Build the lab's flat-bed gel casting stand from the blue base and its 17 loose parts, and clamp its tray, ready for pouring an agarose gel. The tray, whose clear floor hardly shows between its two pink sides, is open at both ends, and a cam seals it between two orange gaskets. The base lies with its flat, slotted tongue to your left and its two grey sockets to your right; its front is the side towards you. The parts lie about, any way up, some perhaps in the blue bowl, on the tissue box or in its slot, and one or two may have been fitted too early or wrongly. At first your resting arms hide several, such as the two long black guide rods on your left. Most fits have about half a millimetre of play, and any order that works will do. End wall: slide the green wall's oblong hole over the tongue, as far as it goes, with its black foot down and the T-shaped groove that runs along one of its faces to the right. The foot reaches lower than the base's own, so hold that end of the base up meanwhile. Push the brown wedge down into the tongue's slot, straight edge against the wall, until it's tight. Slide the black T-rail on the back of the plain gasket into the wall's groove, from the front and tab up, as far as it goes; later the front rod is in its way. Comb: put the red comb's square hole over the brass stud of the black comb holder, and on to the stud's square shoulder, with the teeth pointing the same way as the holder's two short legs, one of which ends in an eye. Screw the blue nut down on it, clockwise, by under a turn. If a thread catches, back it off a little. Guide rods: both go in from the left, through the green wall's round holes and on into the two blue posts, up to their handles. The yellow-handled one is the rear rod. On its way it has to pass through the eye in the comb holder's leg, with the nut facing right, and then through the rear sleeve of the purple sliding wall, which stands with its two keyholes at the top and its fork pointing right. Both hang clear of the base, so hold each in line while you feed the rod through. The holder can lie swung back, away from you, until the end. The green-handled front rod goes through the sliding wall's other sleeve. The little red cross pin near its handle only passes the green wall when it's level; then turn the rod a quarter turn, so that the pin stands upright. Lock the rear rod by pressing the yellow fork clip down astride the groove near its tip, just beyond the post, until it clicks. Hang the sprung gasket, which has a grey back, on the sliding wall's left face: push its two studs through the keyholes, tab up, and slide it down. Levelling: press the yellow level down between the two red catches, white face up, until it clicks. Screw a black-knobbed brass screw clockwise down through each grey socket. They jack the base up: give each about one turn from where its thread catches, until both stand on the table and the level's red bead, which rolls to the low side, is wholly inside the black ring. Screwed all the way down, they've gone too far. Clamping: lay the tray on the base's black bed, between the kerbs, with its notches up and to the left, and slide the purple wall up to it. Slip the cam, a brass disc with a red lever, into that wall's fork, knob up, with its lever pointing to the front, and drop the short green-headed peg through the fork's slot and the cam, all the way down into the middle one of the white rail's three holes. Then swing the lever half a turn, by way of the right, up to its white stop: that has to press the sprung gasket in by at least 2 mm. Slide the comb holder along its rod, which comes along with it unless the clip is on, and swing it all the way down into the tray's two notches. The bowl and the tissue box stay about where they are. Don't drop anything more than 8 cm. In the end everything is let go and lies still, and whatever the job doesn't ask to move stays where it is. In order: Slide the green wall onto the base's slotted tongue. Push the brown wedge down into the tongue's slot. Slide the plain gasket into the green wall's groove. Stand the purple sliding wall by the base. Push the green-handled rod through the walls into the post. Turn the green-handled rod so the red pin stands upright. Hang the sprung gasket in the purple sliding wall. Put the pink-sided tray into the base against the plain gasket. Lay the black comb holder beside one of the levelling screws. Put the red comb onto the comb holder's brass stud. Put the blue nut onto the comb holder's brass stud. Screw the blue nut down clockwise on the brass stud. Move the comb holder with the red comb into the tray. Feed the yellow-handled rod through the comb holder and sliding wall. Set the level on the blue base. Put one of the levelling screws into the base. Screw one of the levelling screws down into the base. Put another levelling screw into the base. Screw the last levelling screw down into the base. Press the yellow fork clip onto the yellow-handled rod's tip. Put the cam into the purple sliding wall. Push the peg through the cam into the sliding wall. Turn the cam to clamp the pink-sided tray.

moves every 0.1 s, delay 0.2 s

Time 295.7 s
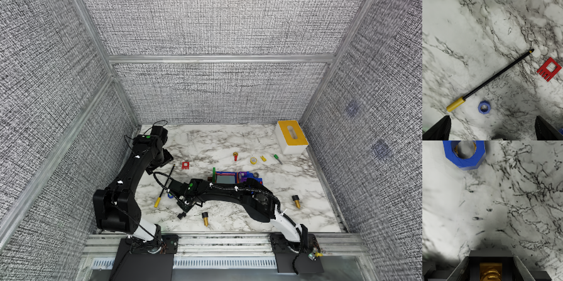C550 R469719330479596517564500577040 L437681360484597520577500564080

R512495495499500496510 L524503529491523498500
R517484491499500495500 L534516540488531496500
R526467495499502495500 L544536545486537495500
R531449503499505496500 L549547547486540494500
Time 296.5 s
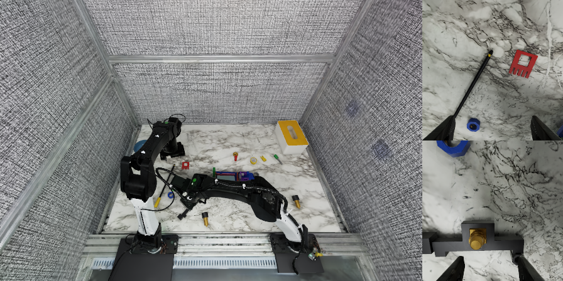C550 R478706334483597517570500572053 L453697381494600505598505518063

R581472543500523498500 L524536514497514495500
R580478537500522498500 L516525507498507496500
R582481530500523498500 L512513504499504497500
R584481527501523499500 L510509501499502497500
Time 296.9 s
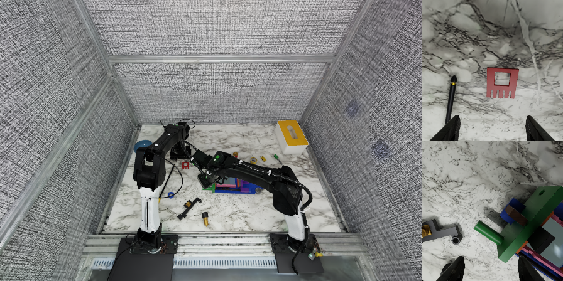C550 R501695352486597521586501551053 L459709386497600501600503502062

R587483520501524499500 L509509500498502498500
R588486515501524499500 L509509499498502498500
R586487505501524498500 L509510499498502498500
R584488499500524497500 L509510499498502498500
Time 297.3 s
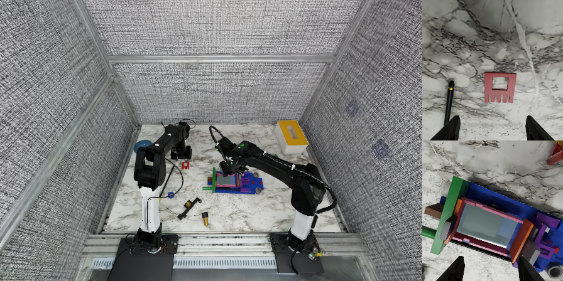C550 R528691361492597524597501526053 L459709387498600502600502502062

R570482492499519497500 L508509499498502498500
R559476488499516497500 L505506499
R534475489500508497500 L503502499
R516476491501503498500
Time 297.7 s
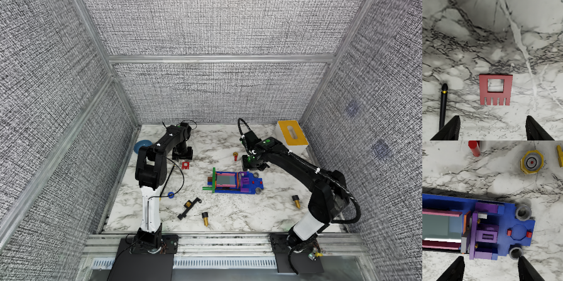C550 R551686363498597525600501502053 L461711386499600500600501500062

R506482494
R504487495
R505492494
R505494494
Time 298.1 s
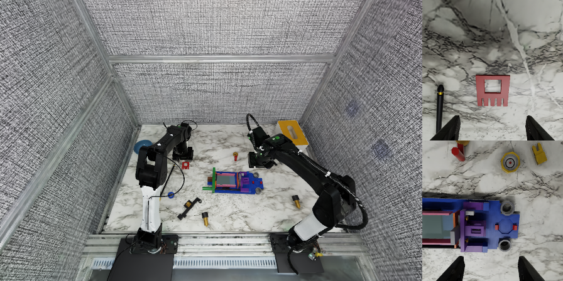C550 R554682362499597526600501499053 L461712386499600500600501500062

R505493494
R504493495
R504493495
R502494497
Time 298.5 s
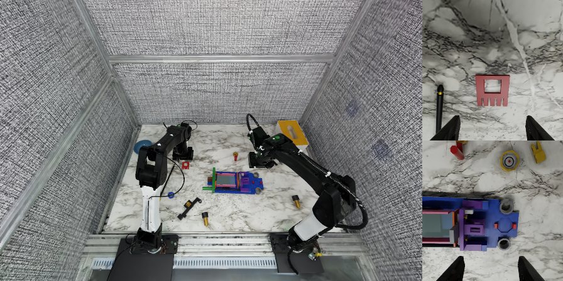C550 R554682362500597525600500499053 L461712386499600500600501500062

R501496498
hold
hold
hold
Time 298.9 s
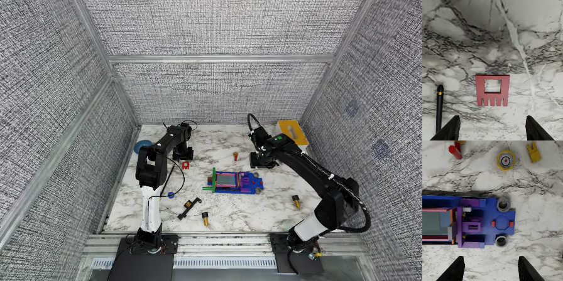C550 R555680361501597526600500499053 L461712386499600500600501500062

hold
L499512501
L499524503501500499500
L499531502
L499532503
L499525503500500500500
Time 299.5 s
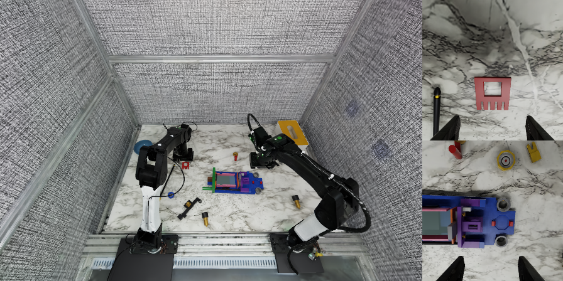C550 R555680361501597526600500499053 L461716386499600500600501500062

L498517502
L498510502
L498506501
L498504501
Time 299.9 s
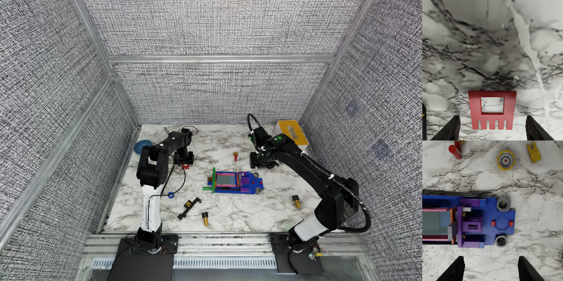C550 R555680361501597526600500499053 L461721385499600500600501499062

L498504501
L498504500
L498504500
L498504500
L498504500
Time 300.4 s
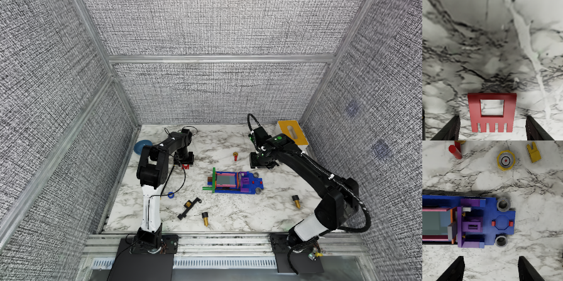C550 R555680361501597526600500499053 L461722386500600500600500499062

L499504500
L499503499
L500501499
hold
hold
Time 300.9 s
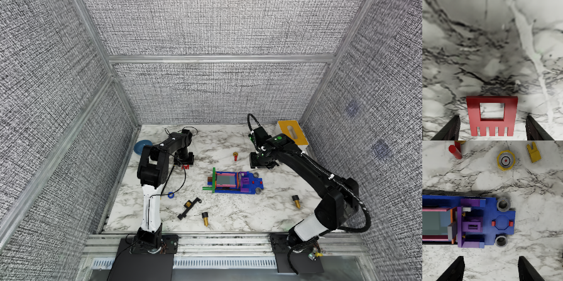C550 R555680361501597526600500499053 L461723386499600500600500499062

L500499500499499500477
L500499500499499500477
L500499500499500500488
hold
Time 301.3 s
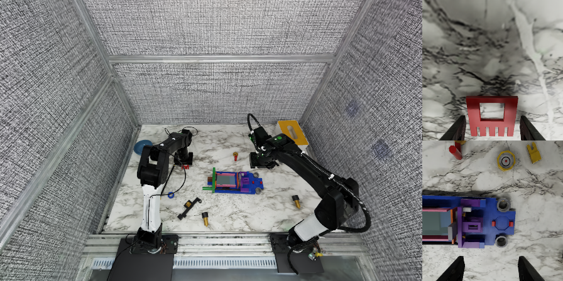C550 R555680361501596526600500499053 L462723385500600500600500499042

hold
hold
L500488497499498500500
L500477493498496500500
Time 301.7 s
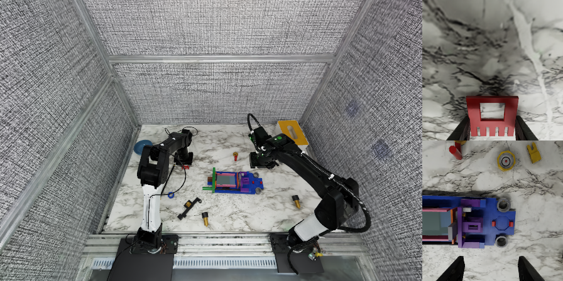C550 R555680361500596526600500499053 L462723385500600499600500499042

L509467484499488500500
L517460477501481500500
L527454459503471500500
L534451444505465499500
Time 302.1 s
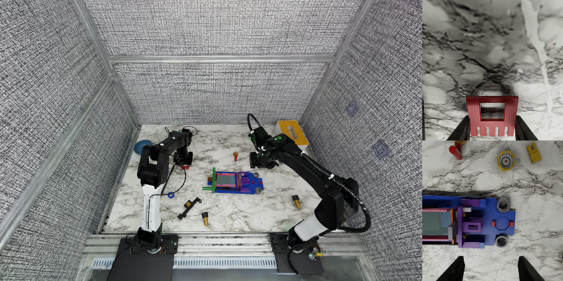C550 R555680361500596526600500499053 L462719382499600495600501507041

L532459429504460499500
L528467425504457499500
L519480423503455499500
L512488422503454498500
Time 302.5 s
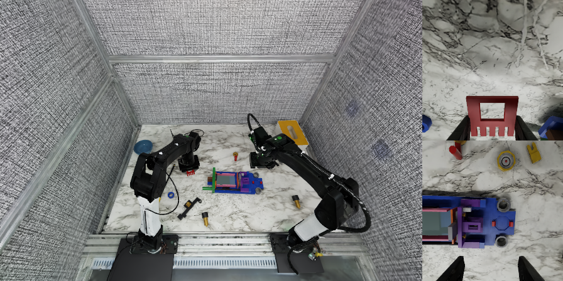C550 R555680361500596526600500499053 L474707361499600498593502536041

L504499427504457498500
L501505434505460497500
L500513452505470496500
L499517467505479496500
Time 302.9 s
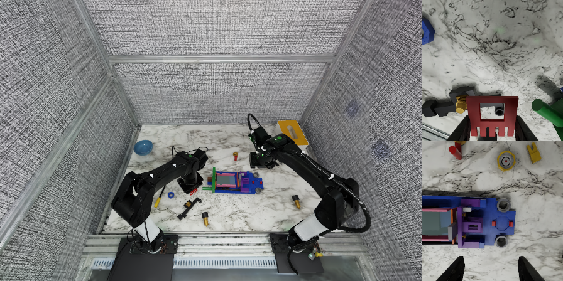C550 R555680361500596526600500499053 L476706335498600497575503566041

L500517486504489497500
L500515496503496498500
L502507503503499498500
L502504502503500498500
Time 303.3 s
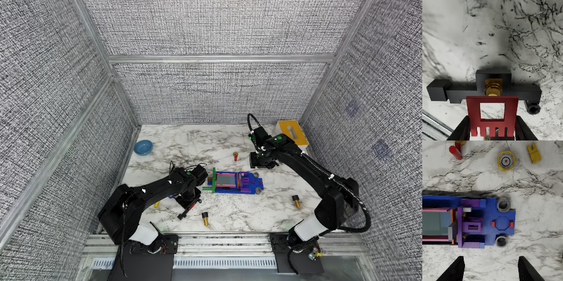C550 R555680361500596526600500499053 L474712325499600498565503576041

L501503501
L500502500
L499502499
L499501499
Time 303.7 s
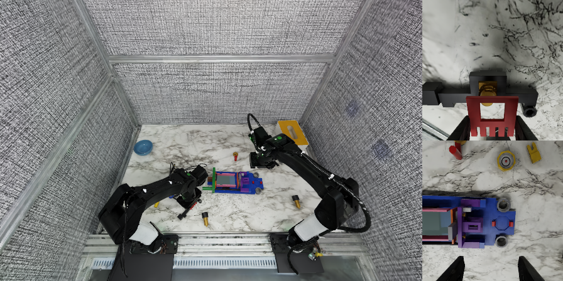C550 R555680361501596526600500499053 L475712326500600499565501576041

L499501499
L500499500
L500498500
L500498500
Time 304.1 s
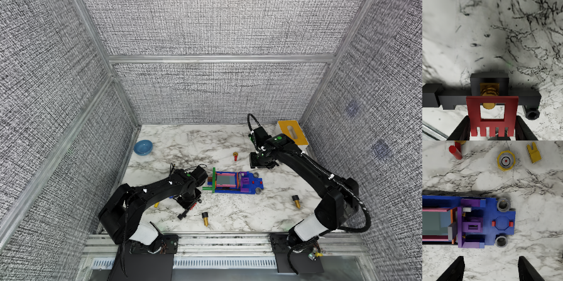C550 R555680361501596526600500499053 L474713326500600499565501576041

L500498501
hold
hold
hold
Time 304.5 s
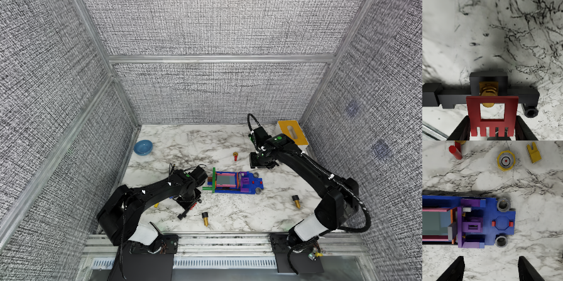C550 R555680361501596526600500499053 L475713326501600500565499576041

L496500500500499501500
L493500501499498501500
L493500500
L495500500
L496500499
L496500499
L497506501500499500500
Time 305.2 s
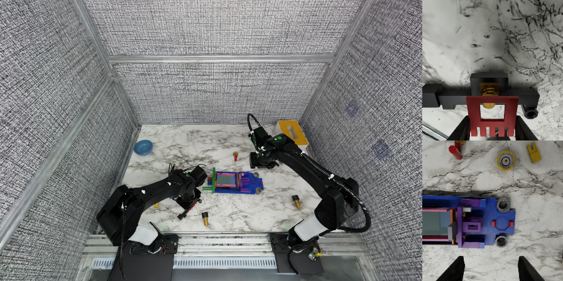C550 R555680361501596526600500499053 L474713326501600500564500576042

L499513502
L499517502
L500517502
L500512501
L500507499499500501500
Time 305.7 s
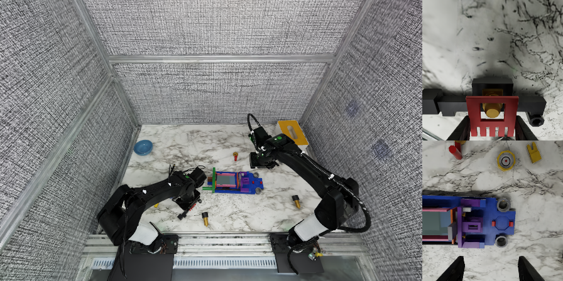C550 R555680361501596526600500499053 L473716326501600500564500577042

L500504500
L500504499
L499504500
L498504501
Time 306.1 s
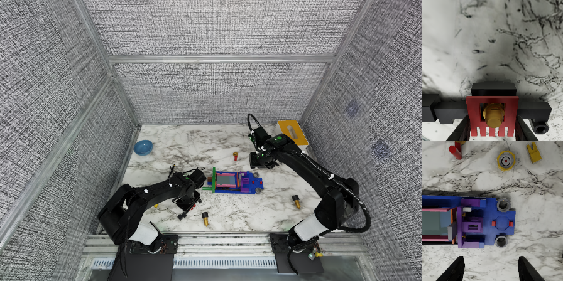C550 R555680361501596526600500499053 L473718325501600500564500577042

L498504502
L499504502
L500505501
L501505500
L501504500
L500504500
L499504501
L499505502
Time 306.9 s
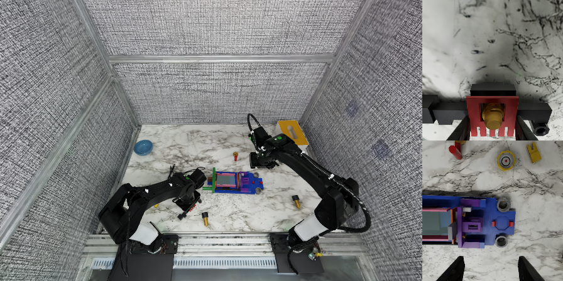C550 R555680361501596526600500499053 L473718326501600500564500577042

L499506501
L499506500
L499504499
L499503499
L499503499
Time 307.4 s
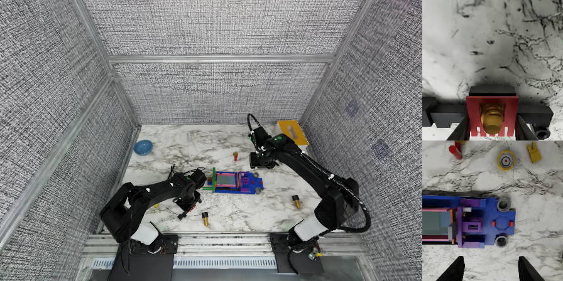C550 R555680361500596526600500499053 L473719326500600500564500577042

L499502499
L499503499
L499502499
L499502499
hold
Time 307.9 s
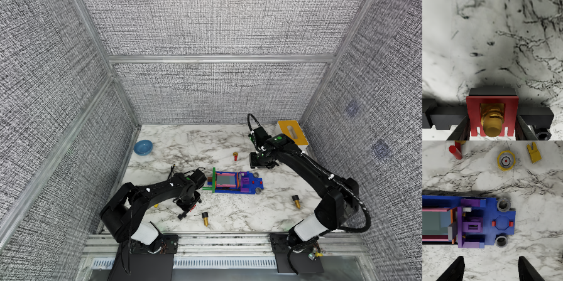C550 R555680361500596526600500499053 L473719326500600500564500577042

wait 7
L500501499499500500511
L500501499499500500511
L500501500500500500508
L502502502
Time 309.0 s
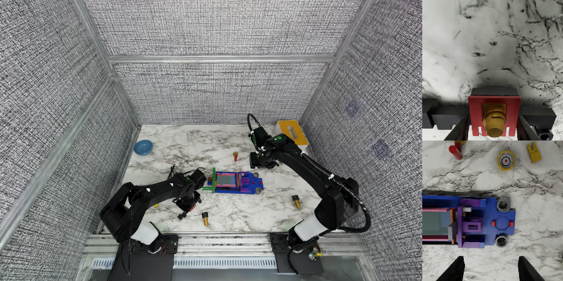C550 R555680361500596526600500499053 L473719325499600498564502577051

L503502503
L503502503
L500490499499501500500
L497479496498501502500
L495467500498502501500
L494458505
L482461519502502498500
